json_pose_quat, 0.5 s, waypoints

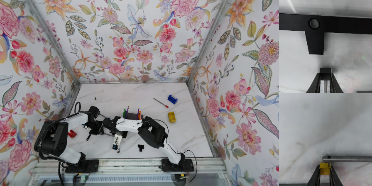R 206 67 14, 15 -5 -99, 28 96 -1, 16. L 220 225 17, -6 -25 -97, 96 -27 0, 17. Camera -120 -61 901, 64 0 -77, -1 -100 0
{"right": {"position": [0.206, 0.067, 0.014], "rotation": [0.077, 0.138, 0.987, -0.015], "gripper": 0.016}, "left": {"position": [0.220, 0.225, 0.017], "rotation": [0.080, 0.789, 0.601, -0.102], "gripper": 0.017}}

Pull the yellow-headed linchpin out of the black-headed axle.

{"right": {"position": [0.207, 0.069, 0.014], "rotation": [0.079, 0.138, 0.987, -0.010], "gripper": 0.000}, "left": {"position": [0.208, 0.229, 0.018], "rotation": [0.081, 0.787, 0.603, -0.102], "gripper": 0.000}}
